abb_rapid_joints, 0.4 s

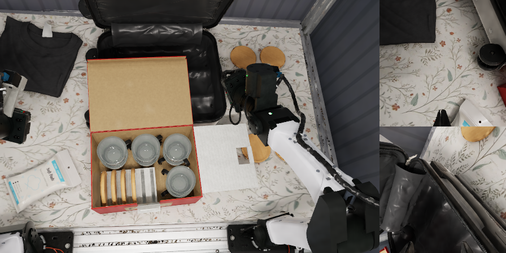R joints 14 85 53 -6 0 69, 415 -209 163, 77 18 -61, -47 -47 -75, 45. L joints 7 66 56 -48 12 19, 292 306 182, 54 -15 -83, -26 -97 1, 0. Camera 1 7 886, 35 -13 -93, -4 -99 12
T_ROB_R: MoveAbsJ [13.5,84.6,52.8,-5.8,0.0,69.0], vmax, fine, tool0;
T_ROB_R: g_MoveTo 44.7;
T_ROB_L: MoveAbsJ [6.9,66.0,55.7,-48.0,12.4,18.7], vmax, fine, tool0;
T_ROB_L: g_MoveTo 0.0;

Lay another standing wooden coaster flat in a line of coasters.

T_ROB_R: MoveAbsJ [25.5,77.9,56.3,-24.3,7.6,63.6], vmax, fine, tool0;
T_ROB_R: g_MoveTo 45.3;
